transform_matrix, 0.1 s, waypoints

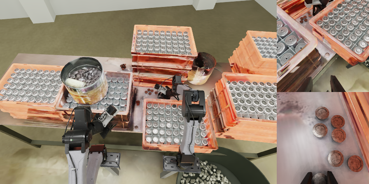R 460 -113 16, 24 59 -77, 96 -26 10, 23. L 132 145 274, 55 -55 -64, -71 -70 -1, 26. Camera -149 15 969, 55 3 -83, 6 -100 1
right matrix: 0.146 0.960 0.240 0.460 0.764 -0.263 0.590 -0.113 0.629 0.097 -0.771 0.016; gripper: 0.023
left matrix: 0.439 -0.714 0.546 0.132 -0.461 -0.700 -0.546 0.145 0.772 -0.012 -0.636 0.274; gripper: 0.026

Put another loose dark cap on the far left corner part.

right matrix: 0.104 0.957 0.269 0.467 0.748 -0.253 0.614 -0.110 0.656 0.138 -0.742 0.046; gripper: 0.012
left matrix: 0.437 -0.716 0.545 0.131 -0.467 -0.698 -0.543 0.144 0.769 -0.018 -0.639 0.275
